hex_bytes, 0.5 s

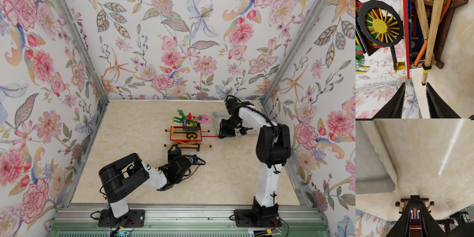R 253 802 538, -28 96 -1, -1 -1 -100, 15. L -13 789 445, -3 28 96, 3 96 -28, 39. Camera 876, 0 77 64, 100 -1 0

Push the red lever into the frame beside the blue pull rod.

76A8088328078047FAFFF80080080080080080091A
